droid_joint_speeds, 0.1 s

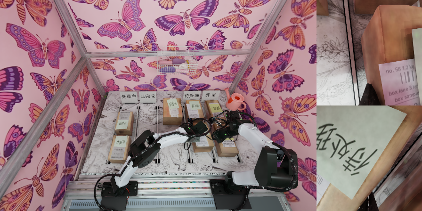R joints -5 81 51 -51 -24 -36, 263 -260 89, 17 40 -90, 56 -79 -25, 0. L joints -62 126 98 -37 -12 -55, 278 -136 69, 38 -28 -88, -12 -96 25, 0. Camera -98 80 887, 62 0 -78, -1 -100 -1

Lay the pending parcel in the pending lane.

[0.00, 0.01, -0.09, 0.11, 0.00, 0.02, 1.00, 0.00, 0.02, -0.06, 0.09, 0.00, 0.01, 1.00]
